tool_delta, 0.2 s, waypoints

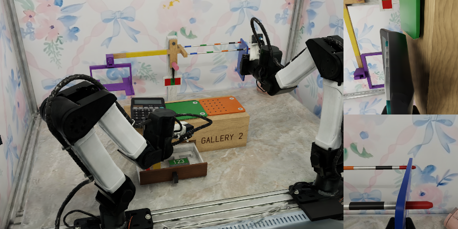R 281 443 1245, -20 -4 98, 98 0 20, 10. L -64 543 926, -22 12 97, -4 99 -13, 16. Camera 701, 0 49 87, 100 0 0

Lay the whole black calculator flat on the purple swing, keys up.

R494460499499500500494 L466469501505498498484
